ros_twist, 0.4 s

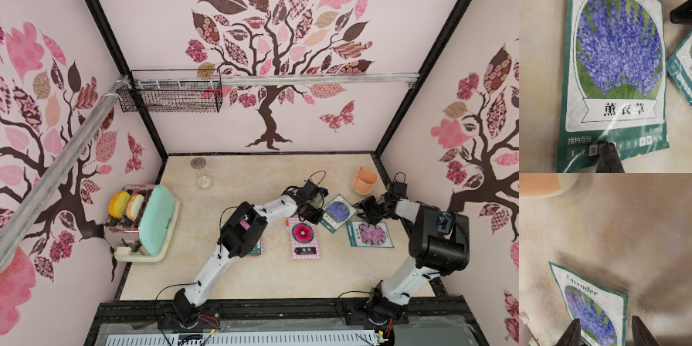R 372 -348 36, 49 37 -79, -64 -46 -61, 44. L 344 -187 14, 6 -64 -77, -72 -56 41, 0. Camera -129 73 881, 65 -1 -76, -2 -100 -1

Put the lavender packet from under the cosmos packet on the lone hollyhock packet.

right_twist: {linear: {x: -0.001, y: 0.001, z: -0.014}, angular: {x: 0.01, y: 0.00, z: 0.01}}
right_gripper: {position: 0.043}
left_twist: {linear: {x: 0.001, y: -0.002, z: 0.000}, angular: {x: 0.00, y: 0.00, z: 0.00}}
left_gripper: {position: 0.000}
